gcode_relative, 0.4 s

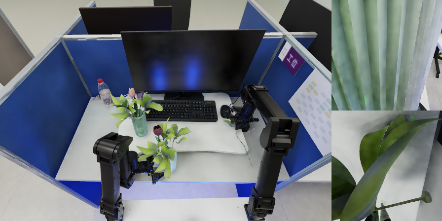R 379 -317 98, -13 14 -98, -6 -99 -13, 3. L 205 74 54, 15 -98 -14, -99 -15 1, 72. Camera -114 72 854, 64 0 -77, -2 -100 -2

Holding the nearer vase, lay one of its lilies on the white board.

T1 G91 G1 X-0.2 Y0.0 Z-12.3 A-0.2 B0.2 C0.0 S0.0
T2 G91 G1 X-1.6 Y-0.7 Z1.9 A-0.5 B-0.3 C-0.8 S65.1
